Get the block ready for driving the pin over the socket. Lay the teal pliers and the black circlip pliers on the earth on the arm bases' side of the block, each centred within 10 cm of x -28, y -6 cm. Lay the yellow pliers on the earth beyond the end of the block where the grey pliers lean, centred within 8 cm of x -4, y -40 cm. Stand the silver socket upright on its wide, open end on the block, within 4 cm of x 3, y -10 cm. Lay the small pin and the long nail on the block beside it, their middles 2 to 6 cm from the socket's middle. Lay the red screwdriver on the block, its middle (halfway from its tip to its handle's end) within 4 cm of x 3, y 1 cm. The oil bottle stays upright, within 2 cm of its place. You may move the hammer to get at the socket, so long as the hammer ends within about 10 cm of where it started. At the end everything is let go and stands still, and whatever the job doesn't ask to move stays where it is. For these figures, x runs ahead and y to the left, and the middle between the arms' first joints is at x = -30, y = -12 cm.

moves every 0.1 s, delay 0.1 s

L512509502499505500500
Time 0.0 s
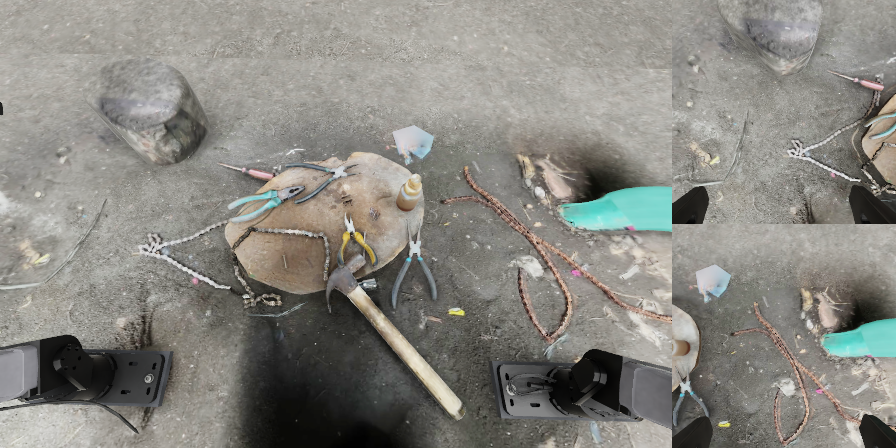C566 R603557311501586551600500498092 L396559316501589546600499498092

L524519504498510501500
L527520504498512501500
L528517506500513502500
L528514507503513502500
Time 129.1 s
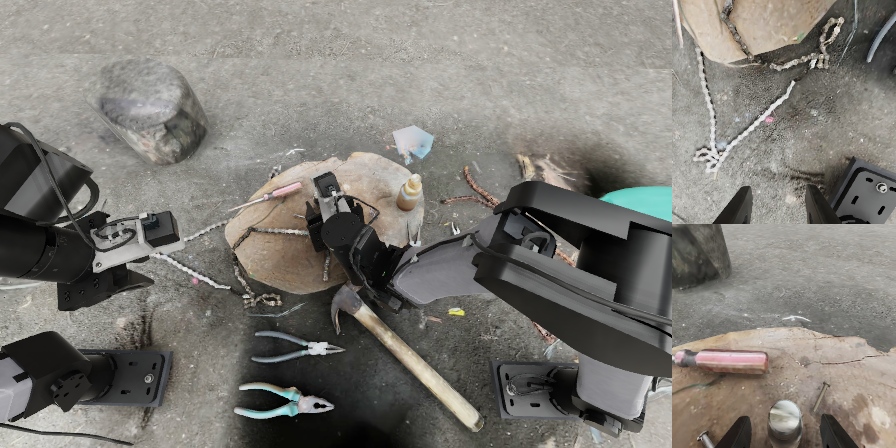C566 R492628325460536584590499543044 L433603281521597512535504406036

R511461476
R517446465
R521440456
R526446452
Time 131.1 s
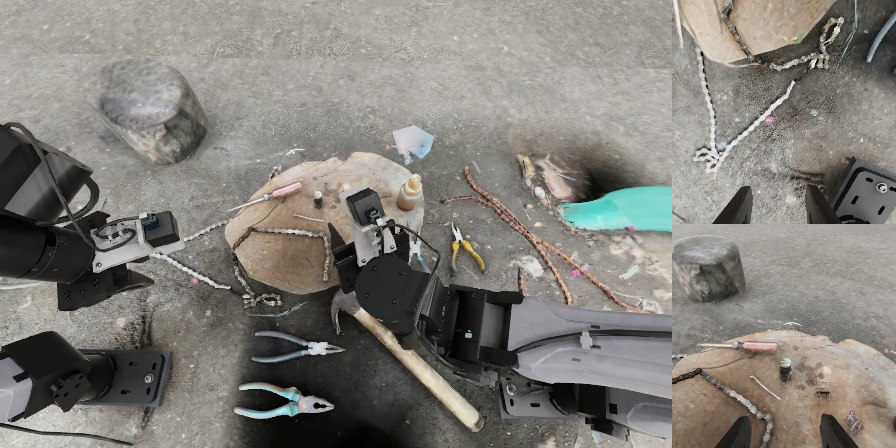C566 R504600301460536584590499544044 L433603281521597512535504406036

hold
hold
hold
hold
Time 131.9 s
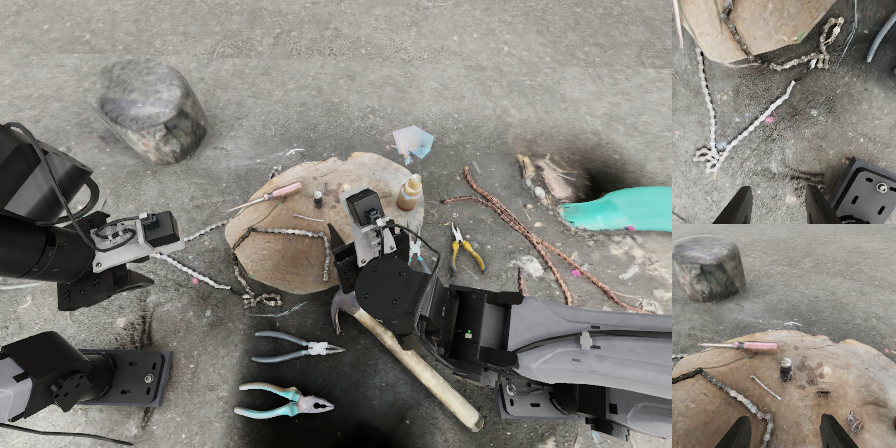C566 R504600301460536584590499544044 L433603281521597512535504406036

hold
hold
hold
hold
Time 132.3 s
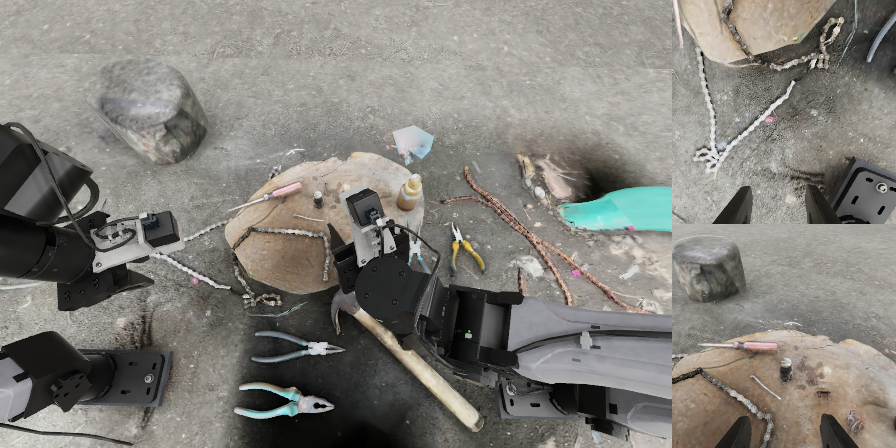C566 R504600301460536584590499544044 L433603281521597512535504406036

done
